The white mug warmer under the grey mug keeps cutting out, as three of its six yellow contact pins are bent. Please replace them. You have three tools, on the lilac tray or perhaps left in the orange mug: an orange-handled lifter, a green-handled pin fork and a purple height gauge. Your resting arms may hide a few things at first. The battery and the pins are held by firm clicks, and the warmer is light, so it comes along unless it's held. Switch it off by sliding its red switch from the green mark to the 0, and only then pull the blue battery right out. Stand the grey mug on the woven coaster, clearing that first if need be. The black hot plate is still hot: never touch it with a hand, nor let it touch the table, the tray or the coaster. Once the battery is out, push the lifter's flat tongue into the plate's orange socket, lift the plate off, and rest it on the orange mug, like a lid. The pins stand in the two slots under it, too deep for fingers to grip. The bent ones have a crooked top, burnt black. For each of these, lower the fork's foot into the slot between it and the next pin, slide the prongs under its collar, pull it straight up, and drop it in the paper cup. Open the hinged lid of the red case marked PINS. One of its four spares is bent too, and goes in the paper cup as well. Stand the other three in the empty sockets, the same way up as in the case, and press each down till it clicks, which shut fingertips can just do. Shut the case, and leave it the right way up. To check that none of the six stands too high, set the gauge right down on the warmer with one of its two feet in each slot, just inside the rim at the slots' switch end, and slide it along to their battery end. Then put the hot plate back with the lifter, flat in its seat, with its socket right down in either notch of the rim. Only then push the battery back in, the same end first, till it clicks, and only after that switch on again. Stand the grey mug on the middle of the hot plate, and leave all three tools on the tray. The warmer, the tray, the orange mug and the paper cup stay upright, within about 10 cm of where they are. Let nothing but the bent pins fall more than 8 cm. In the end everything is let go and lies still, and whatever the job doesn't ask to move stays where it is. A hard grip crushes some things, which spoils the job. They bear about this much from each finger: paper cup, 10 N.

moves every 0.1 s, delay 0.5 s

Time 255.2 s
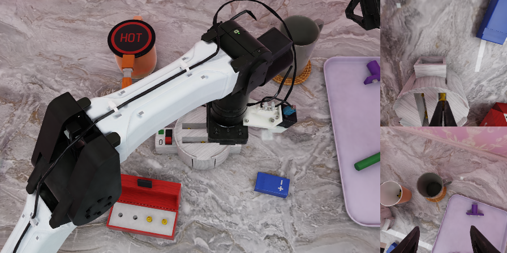C564 R563619360481582553594501533064 L506665326497600496500496400003

hold
hold
hold
hold
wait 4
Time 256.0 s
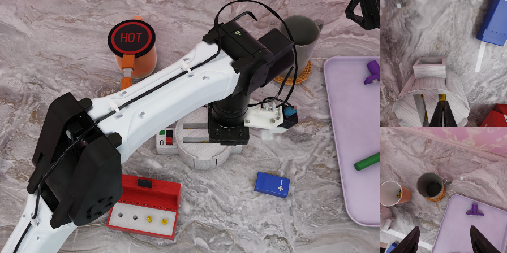C564 R563619360481582553594501533064 L507665326497600497500497400003

L497497500
L494494500
L492491500
L489488501
L490488500
L491488499
L491488499
L491488499
L491488499
L491488499
L492488499
L493489500
L494492500
L495498500
L497502500
L498503500
hold
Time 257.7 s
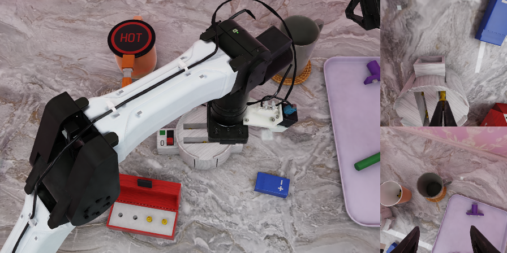C564 R563619360481582553594501533064 L506664327499600497499497400003

hold
hold
hold
hold
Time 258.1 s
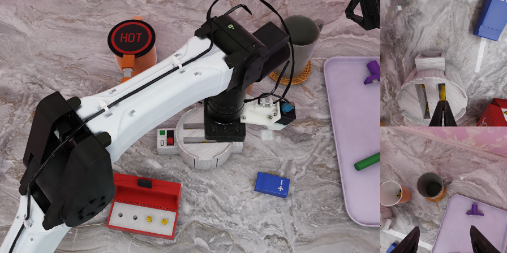C564 R563619360481582553594501533064 L505662326499600497499497400003

L499504501
L499507502
L499508501
L500509503
L501509503
L502507503
L503504503
L504501503
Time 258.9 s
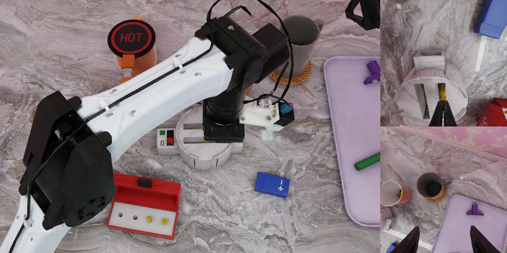C564 R563619360481582553594501533064 L504663326497600496499496400003

L503500503
L503500503
L503500503
L502500502
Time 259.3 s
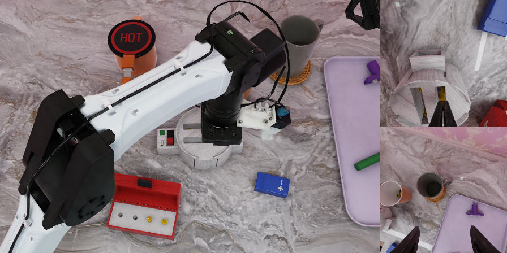C564 R563619360481582553594501533064 L504666326496600496499496400003

L502500501
hold
hold
hold
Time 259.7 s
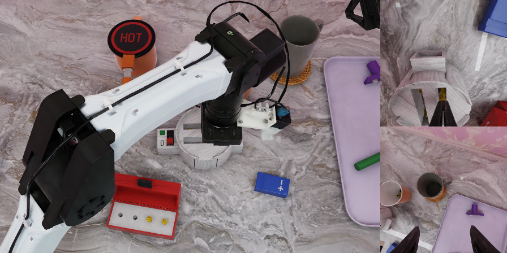C564 R563619360481582553594501533064 L504666327497600496499496400003

hold
L501499500
L503499501
L503499501
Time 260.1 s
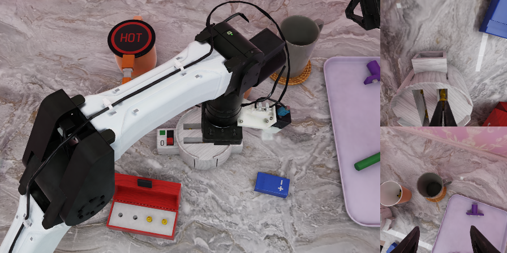C564 R563619360481582553594501533064 L504666327497600497499497400003

L504499502
L503500501
L503501501
L502501500
L502501500
L502502500
L502502500
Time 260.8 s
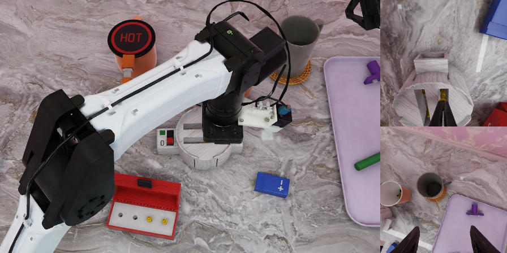C564 R563619360481582553594501533064 L504666327498600497499497400003

L501503499
L500505498
L499506499
L499506499
L500504499
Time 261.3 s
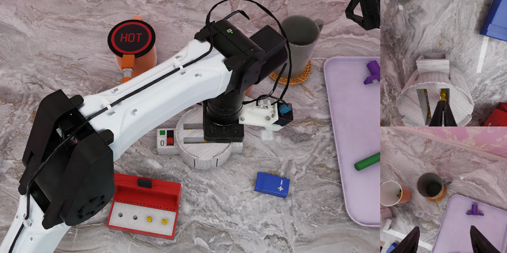C564 R563619360481582553594501533064 L505665328499600498499498400003

L500502499
hold
hold
hold
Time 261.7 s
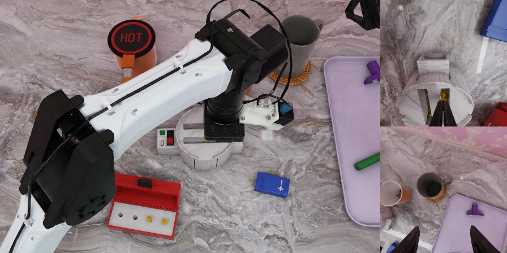C564 R563619360481582553594501533064 L505665328499600498499498400003

L499500498
L498500497
L498500497
L499500497
L500498498
L500497499
L500497499
L501495500
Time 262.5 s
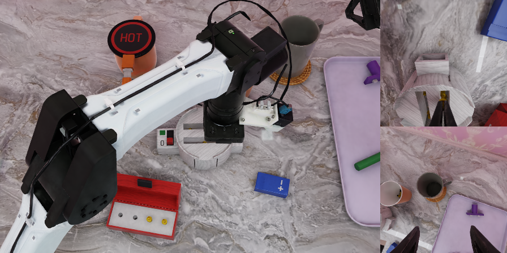C564 R563619360481582553594501533064 L505666327498600497499497400003

L501494500
L501493501
L501493501
L501494500
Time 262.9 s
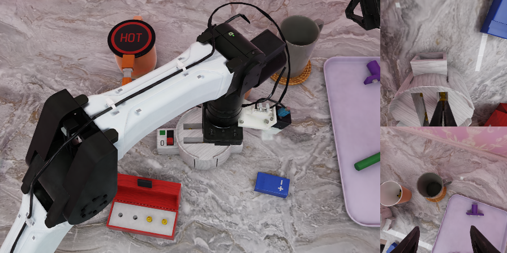C564 R563619360481582553594501533064 L504667327497600496499496400003

L501496500
hold
hold
hold
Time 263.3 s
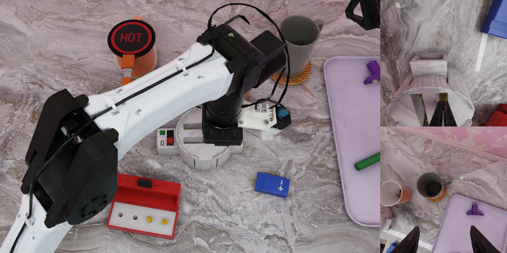C564 R563619360481582553594501533064 L504667327497600496499496400003

hold
L500503500
L500506500
L500508500
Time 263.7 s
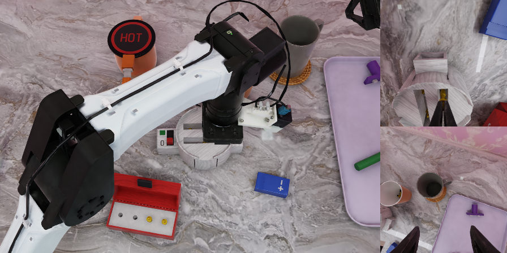C564 R563619360481582553594501533064 L504666327498600497499497400003

L499509500
L500509501
L501509500
L501506500
L501504501
L500502501
hold
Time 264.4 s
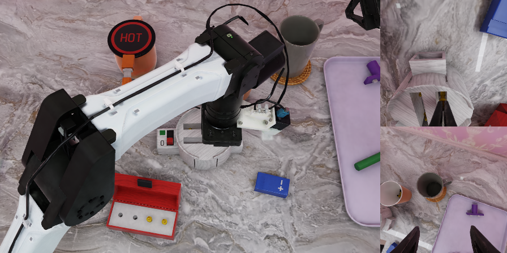C564 R563619360481582553594501533064 L504668327497600496499496400003

hold
hold
hold
hold
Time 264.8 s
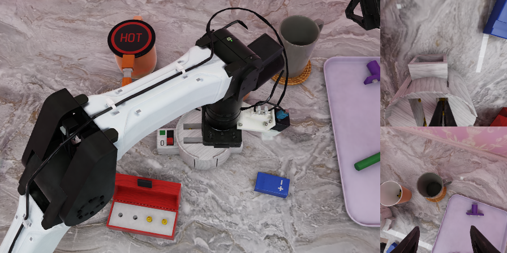C564 R563619360481582553594501533064 L504669327498600497499497400003

hold
hold
hold
L500501500500500500514
L500501500500500500507
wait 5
L499498500500499501500
L499495500500497501500
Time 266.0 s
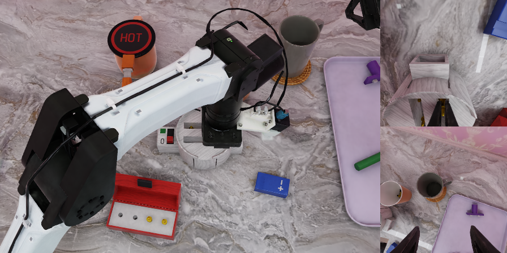C564 R563619360481582553594501533064 L504669327498600497500497400005

L499492501500496501500
L499490502500495501500
L500490502500496501500
L501492502500497501500
L501495502
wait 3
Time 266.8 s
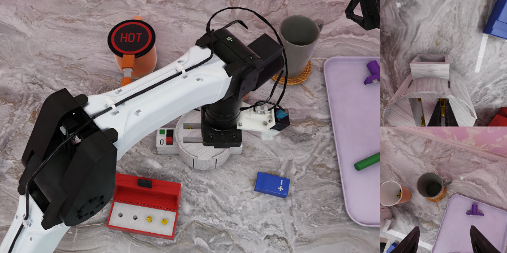C564 R563619360481582553594501533064 L504669327498600496501496400006

L500502502
L499505501
L499506500
L499506500
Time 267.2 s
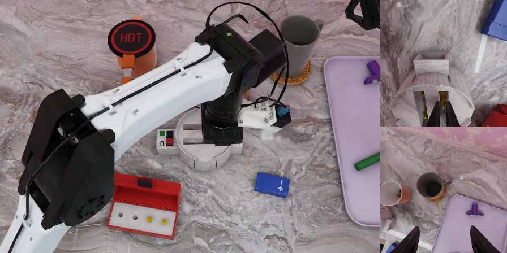C564 R563619360481582553594501533064 L504667327498600496502496400008

L499503501
hold
hold
hold
